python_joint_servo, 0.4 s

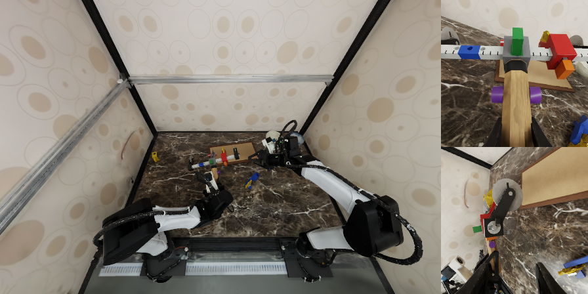R joints 15 84 61 -21 -40 35, 347 -103 205, 37 77 -53, 11 -60 -79, 49. L joints -62 85 29 21 -56 -49, 276 83 130, 95 -3 -32, 8 -95 31, 28. Camera -55 64 799, 63 -1 -77, -1 -100 0
right.servo_j([0.254, 1.472, 1.059, -0.365, -0.702, 0.617])
right.gripper.move(0.049)
left.servo_j([-1.083, 1.490, 0.510, 0.369, -0.972, -0.850])
left.gripper.move(0.028)

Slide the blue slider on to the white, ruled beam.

right.servo_j([0.407, 1.433, 1.105, -0.558, -0.259, 0.816])
right.gripper.move(0.050)
left.gripper.move(0.000)
